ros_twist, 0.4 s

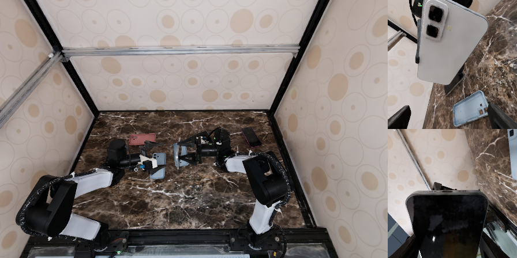R 313 -8 200, 2 100 -5, -37 -4 -93, 71. L 303 78 181, 31 -93 -18, -65 -7 -75, 94. Camera -133 -62 885, 64 0 -77, -1 -100 0

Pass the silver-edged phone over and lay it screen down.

right_twist: {linear: {x: 0.001, y: 0.000, z: 0.002}, angular: {x: 0.01, y: 0.00, z: 0.00}}
right_gripper: {position: 0.059}
left_twist: {linear: {x: -0.021, y: -0.021, z: 0.034}, angular: {x: -0.11, y: -0.50, z: -0.52}}
left_gripper: {position: 0.095}
